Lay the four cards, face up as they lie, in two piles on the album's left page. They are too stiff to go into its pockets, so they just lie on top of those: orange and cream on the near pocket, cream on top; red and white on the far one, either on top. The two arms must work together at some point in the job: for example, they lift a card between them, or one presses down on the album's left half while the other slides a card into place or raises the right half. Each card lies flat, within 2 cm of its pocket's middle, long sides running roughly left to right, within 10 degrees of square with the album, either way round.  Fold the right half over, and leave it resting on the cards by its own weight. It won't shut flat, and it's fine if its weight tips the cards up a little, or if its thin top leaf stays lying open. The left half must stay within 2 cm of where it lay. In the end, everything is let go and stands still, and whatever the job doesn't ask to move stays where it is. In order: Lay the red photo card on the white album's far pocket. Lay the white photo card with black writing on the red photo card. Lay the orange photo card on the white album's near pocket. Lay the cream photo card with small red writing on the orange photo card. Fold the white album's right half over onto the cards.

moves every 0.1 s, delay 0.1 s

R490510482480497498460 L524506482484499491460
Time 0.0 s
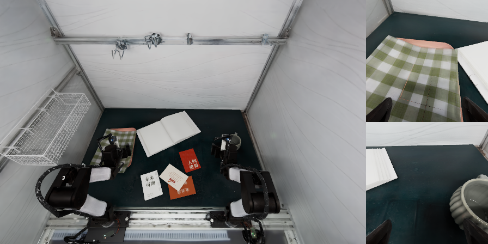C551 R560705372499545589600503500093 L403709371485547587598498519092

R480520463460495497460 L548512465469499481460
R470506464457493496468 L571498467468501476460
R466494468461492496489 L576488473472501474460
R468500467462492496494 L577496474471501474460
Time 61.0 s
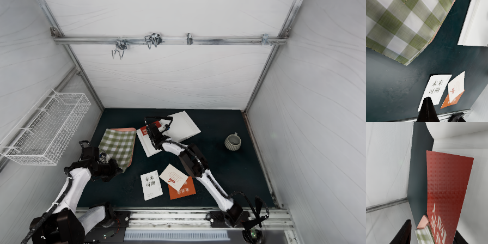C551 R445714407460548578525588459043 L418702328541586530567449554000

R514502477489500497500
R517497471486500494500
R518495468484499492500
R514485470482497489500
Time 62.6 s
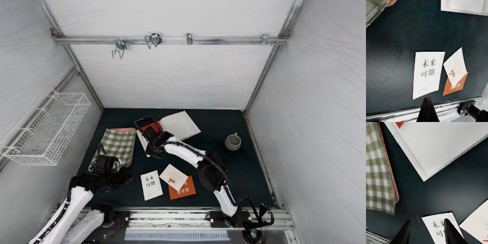C551 R458699345467593517594534496043 L437701315544584531578447534000

R527534422490465479500 L520534498505501500500
R526545430490470481500 L515541494503502501500
R527553436490475481500 L511546489500503502500
R523539457492485486500 L505533493
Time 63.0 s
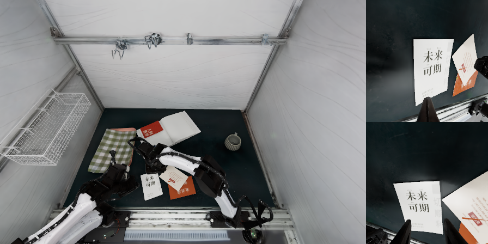C551 R463712324483598502595516526043 L443714309545585528581448528000

R516523476494492492500 L503516501
R511512490495498495500 L502502507503498499500
R512511493495500495500 L500501506
R514511493495501494500 L499503503
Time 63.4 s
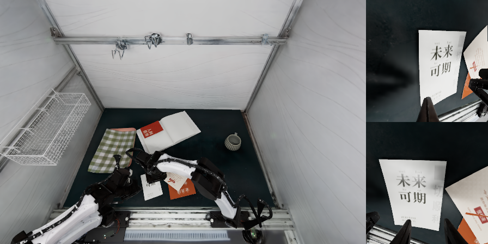C551 R463714319485599499593514533043 L444717309546584529581447526000

R514511493495501494500 L499504502
R514511493495501494500 L498504501
R512509494496501495500 L498505500
R508507497497501497500 L498503499
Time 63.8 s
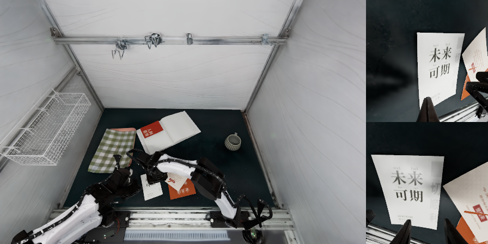C551 R465716317488599497594512533043 L444718309545584529581447526000

R504504499 L499502500
hold
hold
hold
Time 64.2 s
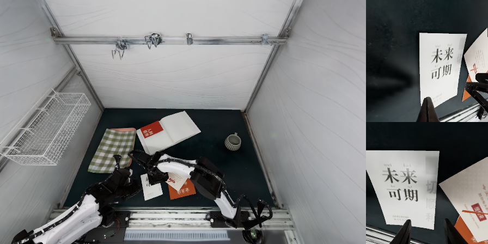C551 R466717317489599495594512532043 L444718309545584530581447527000

hold
R498507500 L499507498
R497514499 L498512496
R498515499 L498512496499499501500
R497515499 L500509499
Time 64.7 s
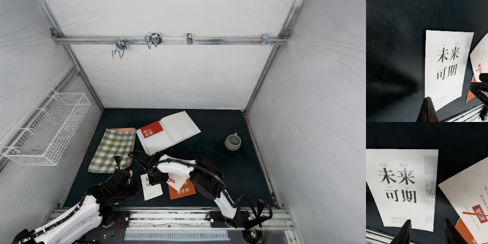C551 R467720317491599494594510532043 L442722308544585528581449528000

R495511500 L502505503
R495508500 L502506502
R494508500 L501506500
R495507500 L501505499500501500500
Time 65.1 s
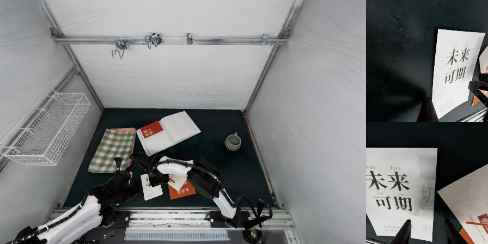C551 R467724317491599494594511532043 L442724308543586529581449529000

R495507500 L500506498
R496507500 L499506497499501501500
R496505500 L499506496
R497504500 L498506495
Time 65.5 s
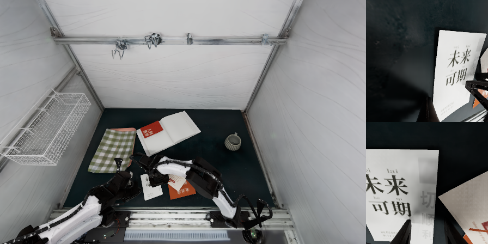C551 R467725317491599495594511532043 L443725309544585530581448529000

R496504499 L498506494498501502500
R496503500 L497506493497501502500
R497504499 L497506493497501502500
R497504500 L497506494497501502500
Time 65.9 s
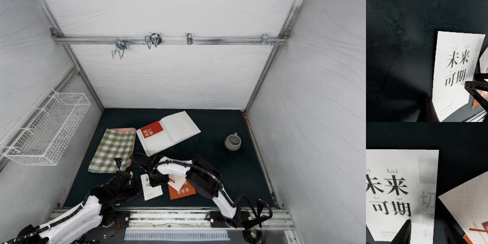C551 R467725317491599495594511531043 L443725309544585530580448528000

R497504500 L497506493497501502500
R497503500 L497506494497501502500
R497503500 L497506494497501502500
R497503500 L497506494497501502500
R497503500 L497506494497501502500
R497503500 L496506494497500502500
R497503501 L496506494497500502500
R497503501 L496506493497501502500
R495503499 L495506492497500503500
R493502498501500500500 L494508491496500503500
R490502497 L494508491496500503500
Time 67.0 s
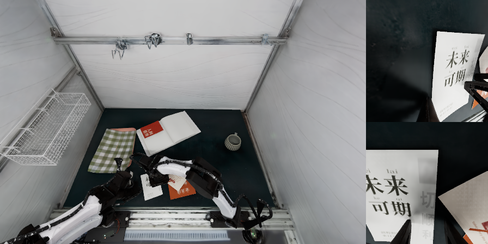C551 R467725317491599495594511531043 L443725309544584530580448528000

R486502497 L493508491496500503500
R483502495 L493508491496500503500
R482502494 L493508491496500503500
R484502493 L494508491496501503500
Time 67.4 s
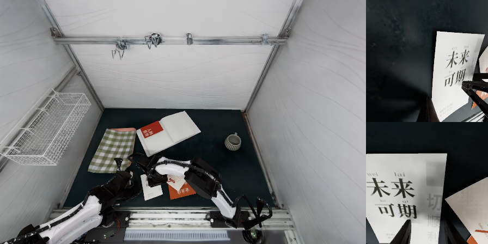C551 R464725317491599496595510530043 L443725309544584530580448528000

R484502493 L494508491496501503500
R485502493 L494508491496500503500
R486501494 L494508491496500503500
R488501494 L494508491496500503500
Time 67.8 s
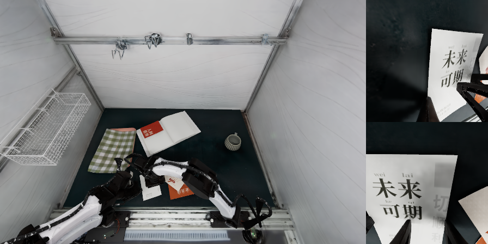C551 R462725316492600496595509530043 L443725309544584530581448528000

R488500494 L494508491496500503500
R488500494499498503500 L494508491496500503500
R488499494499498503500 L494508491496500503500
R488498494499498503500 L493508491496500503500
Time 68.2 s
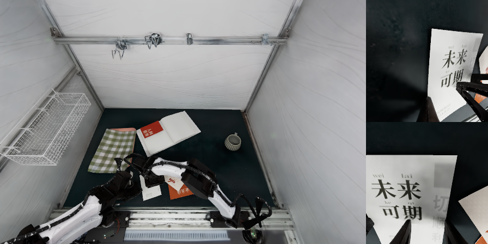C551 R462725316493600496595508530043 L443725309544584530581448528000

R489497493499498503500 L493508491496500503500
R490494493499498502500 L494508491496500503500
R490491493499498502500 L494508491496500503500
R491487493499498502500 L494508491496500503500
R491483493499498502500 L493508491496500503500
R490478494499498503500 L494508491496500503500
R488474495500498504500 L494508491496500503500
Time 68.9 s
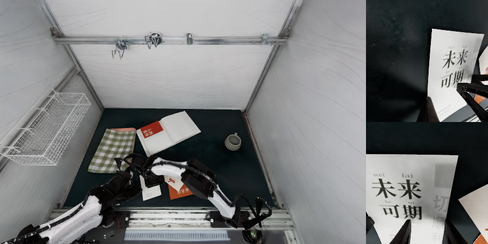C551 R462724316494600495595507530043 L443725309544584530581448528000

R488477495500498504500 L494508491496500503500
R489480495500498505500 L493508491496500503500
R489483495500498505500 L493508491496500503500
R489483495500498505500 L494508491496500503500
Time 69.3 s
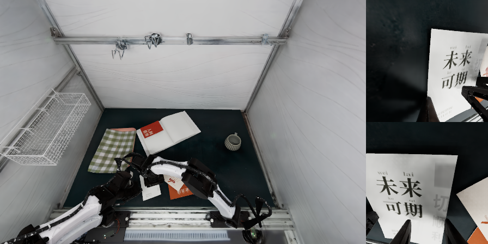C551 R462722316494600495595507530043 L443725309544584530581448528000

R489484495500498505500 L494508491496500503500
R489483495500498505500 L494508491496500503500
R489484496500498505500 L493508491496500503500
R490486496500498505500 L494508491496500503500
R490489497500499505500 L494508491496500503500
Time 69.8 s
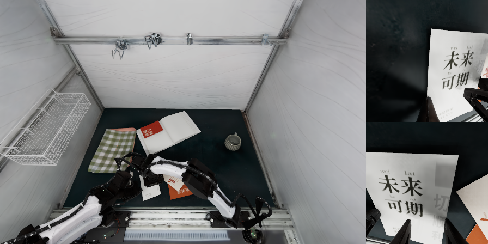C551 R461721316495600495595507530043 L443725309545584530581448528000

R491490497500499505500 L494508491496500503500
R491491498500499505500 L493508491496500503500
R491494498500499504500 L493508491496500503500
R492497499500499503500 L494508491496500503500
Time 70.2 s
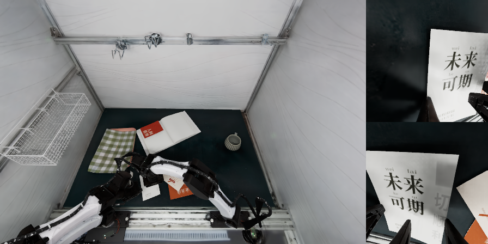C551 R461719315493600496595508531043 L443725309545584530581448528000

R493499499 L494508491496500503500
R505504504 L494508491496500503500
R516508510502503494500 L494508491496500503500
R517508509502503493500 L494508491496500503500
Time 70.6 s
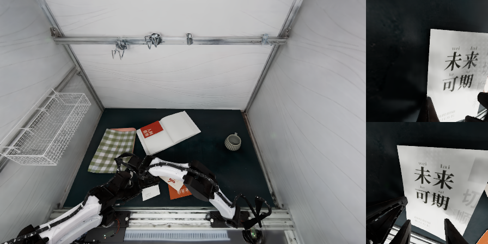C551 R454717312484599493593517533043 L443725309545584530581448528000

R516508508502502493500 L494508491496500503500
R515507507501502494500 L493508492496499503500
R512506504501501495500 L493508492496499503500
R508505501500500497500 L493508491496500503500
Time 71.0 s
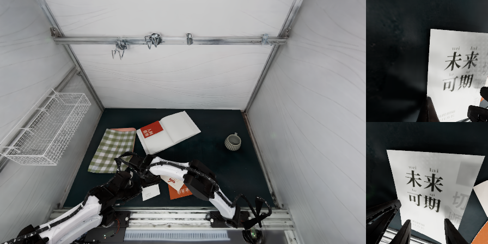C551 R457718314488599495594513532043 L443725309545584530581448528000

R503503499 L494508491496500503500
L494508491496500503500
L494508491496500503500
L494508491496500503500
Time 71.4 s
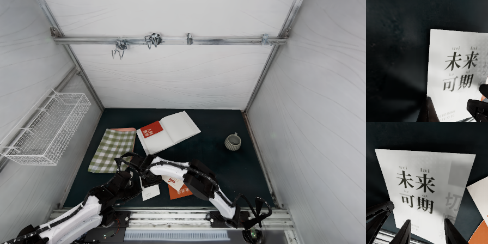C551 R458718314489599495594512532043 L443725309545584530581448528000

R499494499500500500519 L494508491496500503500
R499488499500500500519 L493508491496500503500
R509487503500500500510 L493508492496499503500
R517486508 L493508491496500503500
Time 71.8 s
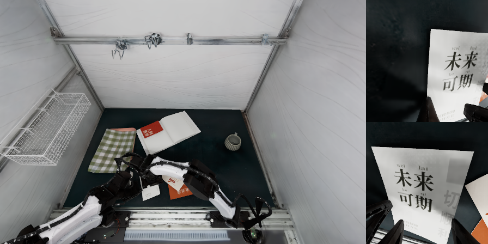C551 R459718314491599494594510532062 L443725309545584530580447528000

R515491508 L494508491496500503500
R509496507 L494508491496500503500
R500499503 L494508491496500503500
R497501500 L494508491496500503500
